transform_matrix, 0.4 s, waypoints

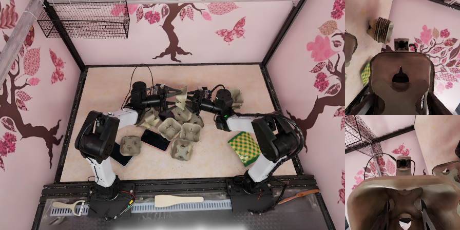R 366 -27 191, 40 91 -7, -28 5 -96, 42. L 366 -1 192, 16 -98 -10, 29 -6 96, 65. Camera -126 47 917, 49 -2 -87, -4 -100 0
right matrix: 0.871 -0.283 0.402 0.366 -0.404 0.054 0.913 -0.027 -0.280 -0.958 -0.067 0.191; gripper: 0.042
left matrix: 0.946 0.286 0.155 0.366 0.178 -0.056 -0.982 -0.001 -0.272 0.957 -0.104 0.192; gripper: 0.065

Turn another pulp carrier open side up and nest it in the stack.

right matrix: 0.874 -0.272 0.402 0.366 -0.403 0.057 0.914 -0.028 -0.272 -0.961 -0.060 0.194; gripper: 0.066
left matrix: 0.946 0.283 0.155 0.366 0.177 -0.055 -0.983 -0.001 -0.270 0.957 -0.102 0.193; gripper: 0.064
